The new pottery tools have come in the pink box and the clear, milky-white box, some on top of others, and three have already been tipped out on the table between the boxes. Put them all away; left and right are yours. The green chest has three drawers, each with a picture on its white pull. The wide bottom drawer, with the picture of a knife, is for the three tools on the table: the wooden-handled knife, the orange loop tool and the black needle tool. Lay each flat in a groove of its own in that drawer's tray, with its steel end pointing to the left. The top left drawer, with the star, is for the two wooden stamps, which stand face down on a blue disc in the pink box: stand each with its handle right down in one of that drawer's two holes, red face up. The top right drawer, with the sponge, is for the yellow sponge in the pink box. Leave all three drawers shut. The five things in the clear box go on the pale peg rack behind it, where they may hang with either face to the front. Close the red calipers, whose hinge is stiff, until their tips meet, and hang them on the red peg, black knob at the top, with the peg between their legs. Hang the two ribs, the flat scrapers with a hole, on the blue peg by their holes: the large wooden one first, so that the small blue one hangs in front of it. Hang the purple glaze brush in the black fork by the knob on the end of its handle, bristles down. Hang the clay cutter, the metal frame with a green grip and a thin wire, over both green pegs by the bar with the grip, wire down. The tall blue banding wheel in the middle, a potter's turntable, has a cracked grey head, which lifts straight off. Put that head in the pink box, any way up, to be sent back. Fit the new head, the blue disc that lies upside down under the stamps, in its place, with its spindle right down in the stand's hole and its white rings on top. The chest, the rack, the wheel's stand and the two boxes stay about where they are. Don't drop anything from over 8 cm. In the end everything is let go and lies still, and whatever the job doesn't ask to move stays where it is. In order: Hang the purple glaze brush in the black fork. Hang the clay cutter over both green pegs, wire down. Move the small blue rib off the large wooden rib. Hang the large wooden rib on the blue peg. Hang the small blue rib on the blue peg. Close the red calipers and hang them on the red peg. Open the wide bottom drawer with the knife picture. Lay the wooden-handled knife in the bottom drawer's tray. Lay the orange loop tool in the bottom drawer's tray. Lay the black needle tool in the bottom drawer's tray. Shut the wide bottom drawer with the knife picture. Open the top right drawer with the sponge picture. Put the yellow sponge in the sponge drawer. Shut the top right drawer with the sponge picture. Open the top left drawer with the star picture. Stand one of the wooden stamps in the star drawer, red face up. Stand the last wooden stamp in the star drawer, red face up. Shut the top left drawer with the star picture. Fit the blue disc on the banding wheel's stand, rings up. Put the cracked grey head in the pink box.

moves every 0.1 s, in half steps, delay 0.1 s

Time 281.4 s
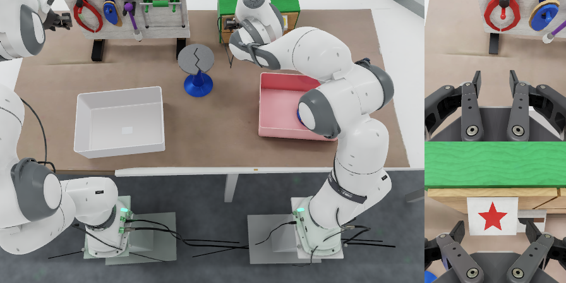C568 R529747474498588547600500504087e578659341 L378695430496587550600500508044e398647279

R498502500
R496502497
R497500494
R497500492
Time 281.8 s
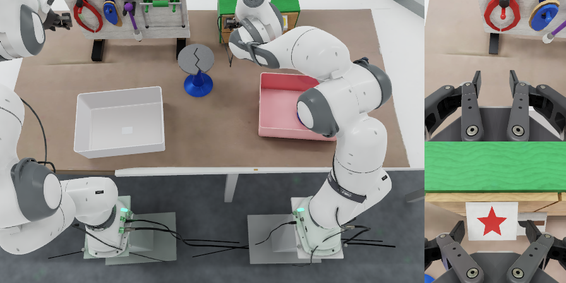C568 R529747476498588547600500504087e577660342 L378695430496587550600500508044e398647279

R497500490
R497500490498500500460
R497498492498500500460
R499498492500500500460
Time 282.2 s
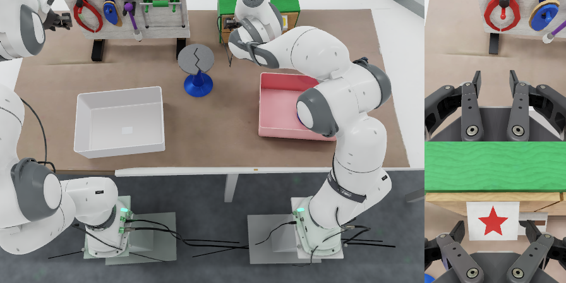C568 R529748475498588547600500504080e577660342 L378695430496587550600500508044e398647279

R501496494500500500460
R500500500
hold
hold
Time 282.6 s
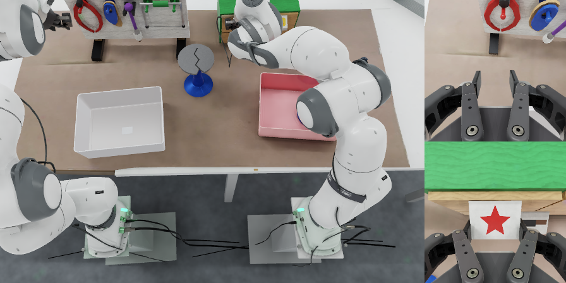C568 R528748475498588547600500505063e577660342 L378695430496587550600500508044e398647279

R500500500500500500514
R503500476500500500460
R504500452500500500460
R506500424500500500460
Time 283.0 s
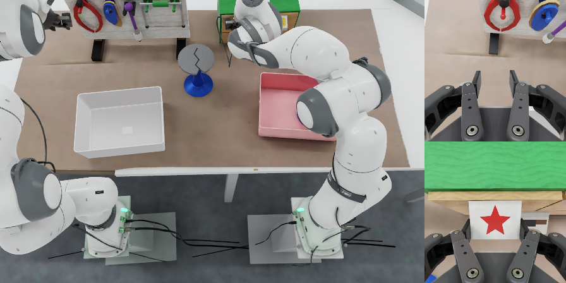C568 R528748475498588547600500505065e577659341 L378695430496587550600500508044e398647279

R509498398500500500460
R510498378502500498460
R510498364502500498460
R510498364
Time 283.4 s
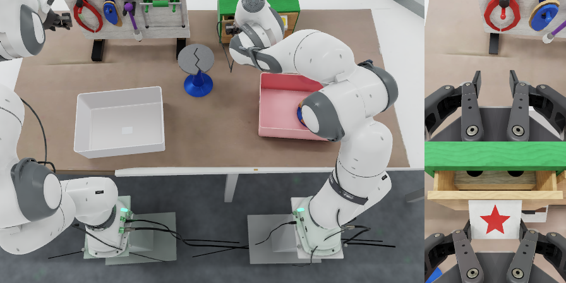C568 R528748467498589546600500505063e579656337 L378695430496587550600500508044e398647279

R511498372
R510498394
R508498408
R508496422
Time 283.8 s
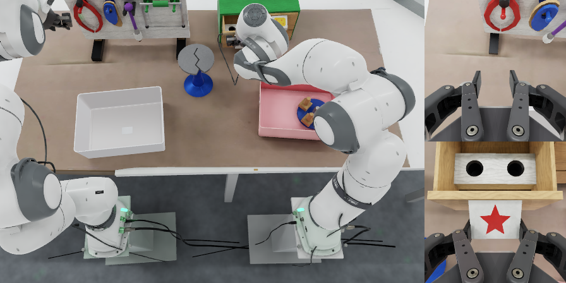C568 R529748454498589545600500505063e583651328 L378695430496587550600500508044e398647279

R507496430
R506496440
R507496444
R507496448
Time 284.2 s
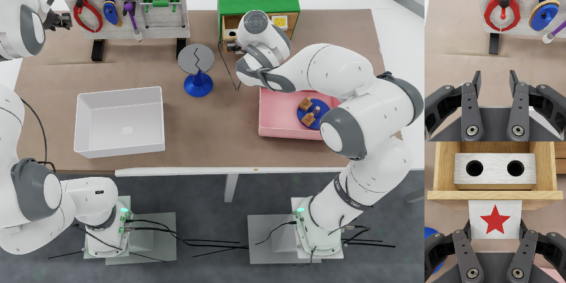C568 R529748448498589545600500505063e585649324 L378695430496587550600500508044e398647279

R507496450
R506496454
R506496454
R506496454
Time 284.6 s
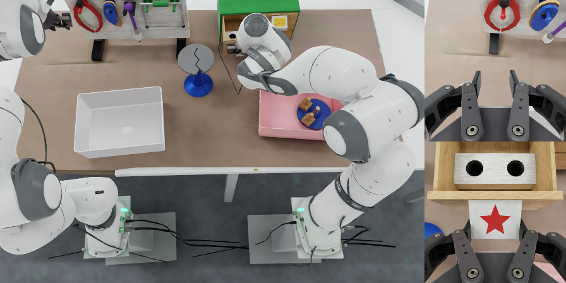C568 R529748445498589545600500505063e586648322 L378695430496587550600500508044e398647279

R505496458
R505496462
R504496466
R506496469
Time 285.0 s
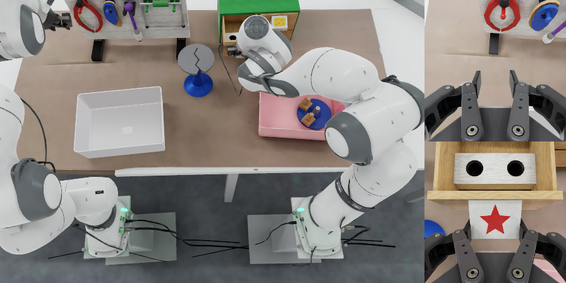C568 R529748443498589545600500505063e587647320 L378695430496587550600500508044e398647279

R506496473
R505496478
R503496490
R502496498
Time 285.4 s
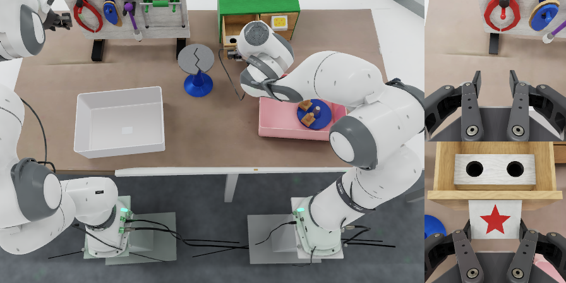C568 R530748440498588547600499505063e588647318 L378695430496587550600500508044e398647279

R502496498
R502496498
R502496498500500502521
R502496498500500502521
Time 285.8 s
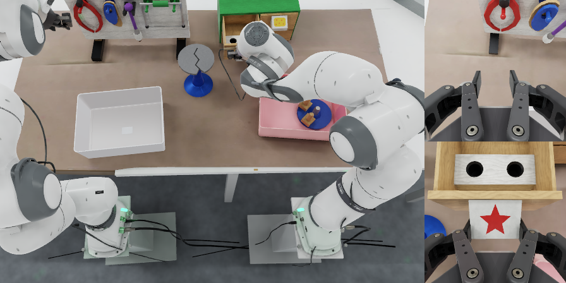C568 R530748440498588547600499505063e588646318 L378695430496587550600500508044e398647279

R502496498500500502521
R502496498500500502516
R505498505
R505502509
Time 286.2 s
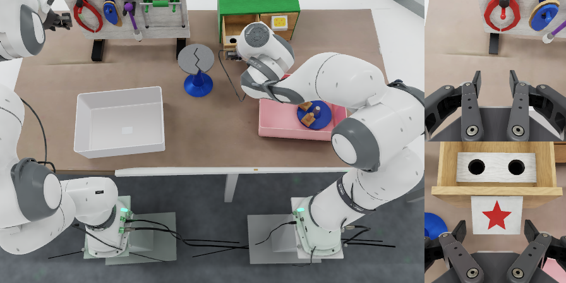C568 R529747438498588547600500505084e589646317 L378695430496587550600500508044e398647279

R503506510
R499506508
R495506507
R495506507
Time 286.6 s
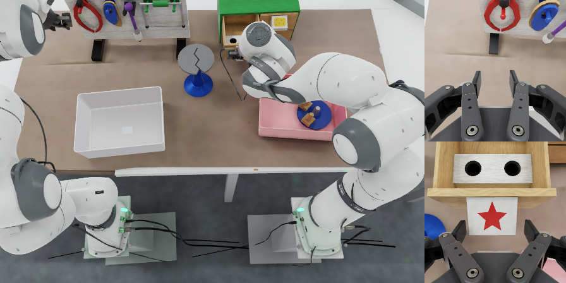C568 R531747439498588547600500505084e589646317 L378695430496587550600500508044e398647279

R495506505
R495506505
R495506505
R495506505
R497504506
R497502506
R497500506
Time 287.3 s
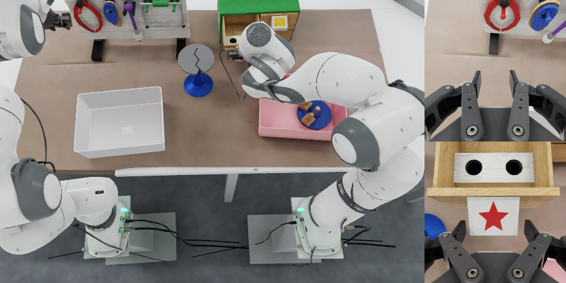C568 R530748439497588547600500505084e589646317 L378695430496587550600500508044e398647279

R499498506
R499496504
hold
hold
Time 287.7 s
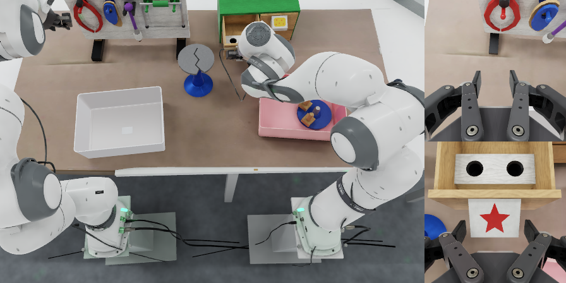C568 R530747439497588547600500505084e589646318 L378695430496587550600500508044e398647279

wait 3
R508464487498504498500
R511426475498508498500
R529422461498520498500
R548426446498530500500
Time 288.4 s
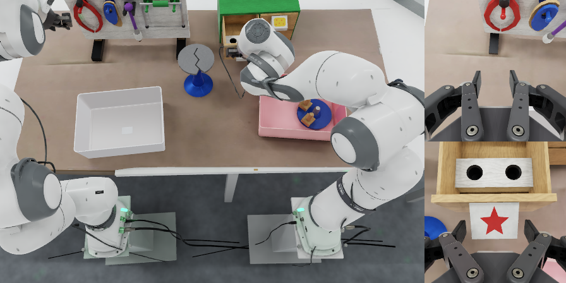C568 R530744440499589546600500503084e589646317 L378695430496587550600500508044e398647279

R567452434500544500493
R582478432500552500493
R592496431502556500489
R598504432502556498500
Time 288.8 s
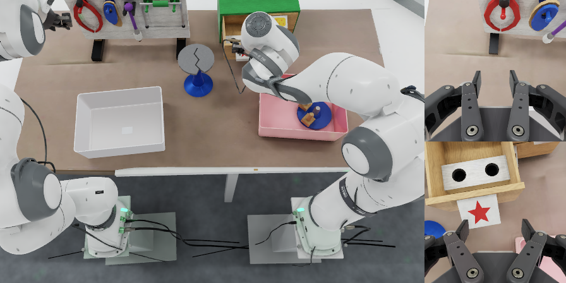C568 R537738435507590544599500484077e593644311 L378695430496587550600500508044e398647279

R600504432504558499493
R602500433504558497500
R600496432504558497493
R600496432506558497500
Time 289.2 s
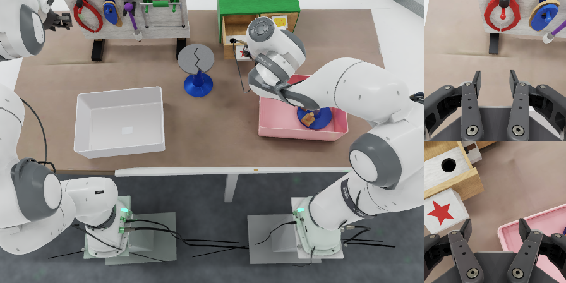C568 R548741428518591538591500458070e596644307 L378695430496587550600500508044e398647279

R599494434506558497492
R601496435506558497500
R601496437507558495493
R599496436507558495500
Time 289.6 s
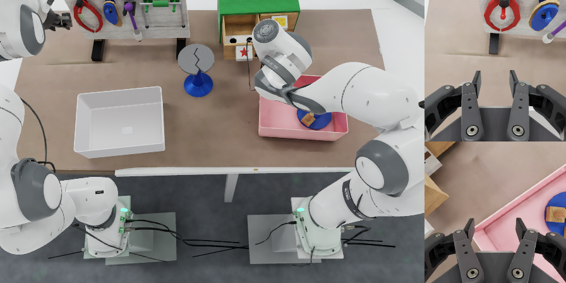C568 R560742421527591530575499434062e598643303 L378695430496587550600500508044e398647279

R597496436507558495493
R595496434506558497500
R595498434506558497493
R594498432506558497500
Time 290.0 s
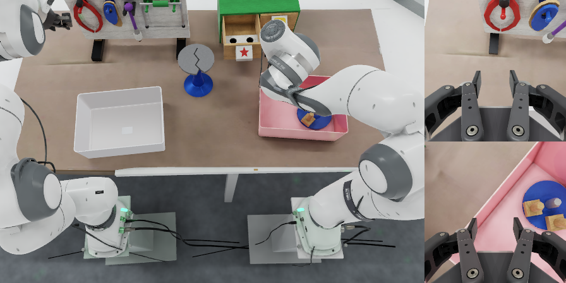C568 R573744414536591521554498416055e600643300 L378695430496587550600500508044e398647279

R570496445506544499500
R562494446506540499500
R555494447506538501500
R556494445504538499500
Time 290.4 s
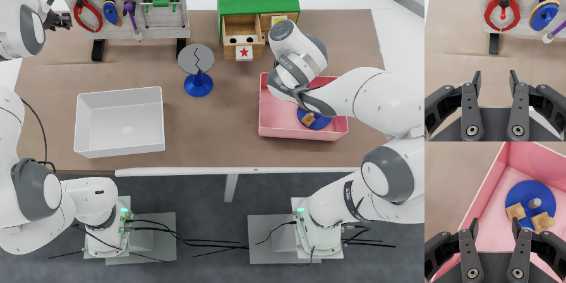C568 R582745410540591513536498407052e601643298 L378695430496587550600500508044e398647279

R544494453504530499500
R540492457504528499492
R535492460506526499492
R535492460506524499492
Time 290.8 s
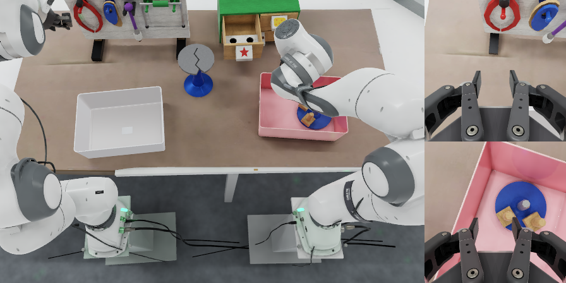C568 R587746406542591507523497403048e601643297 L378695430496587550600500508044e398647279

R535492462506522499500
R533492462506520501500
R533492462504520501500
R531492462504520499500
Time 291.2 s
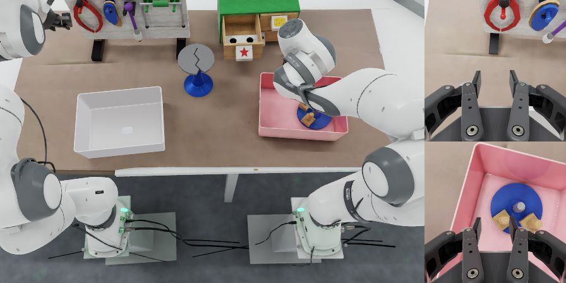C568 R590747405542591504516498401044e601643296 L378695430496587550600500508044e398647279

R529490463504518499500
R523490467506514499500
R518490470506512499500
R516488472506510499500
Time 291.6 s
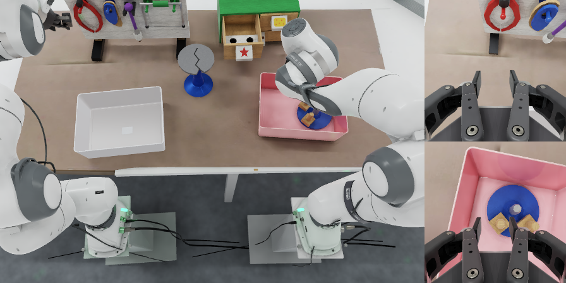C568 R592747403542591502511497401044e602643296 L378695430496587550600500508044e398647279

R514488474506508499500
R514488474504508499500
R514490474504508499500
R513490478504506499500
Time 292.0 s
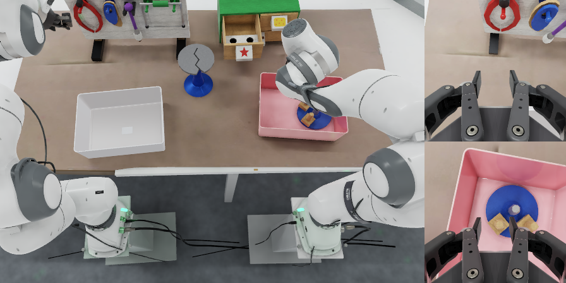C568 R593747402542591502509498400044e602643294 L378695430496587550600500508044e398647279

R510490483504504499500
R507492491
R504496499
R501498504
